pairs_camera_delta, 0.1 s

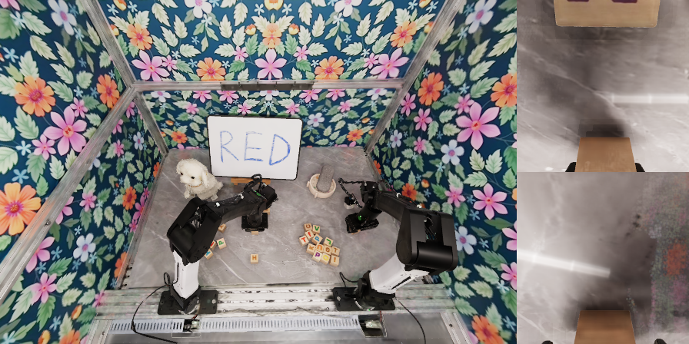R 411 241 889, 0 63 78, 97 -19 15, 55. L -14 243 886, 0 63 78, 100 -1 1, 29. Camera 875, 0 -62 -79

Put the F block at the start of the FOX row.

R: grip=+1 | L: position x=-2 y=+3 z=-3 rotation rx=-0.3 ry=+0.0 rz=+0.4 grip=-29
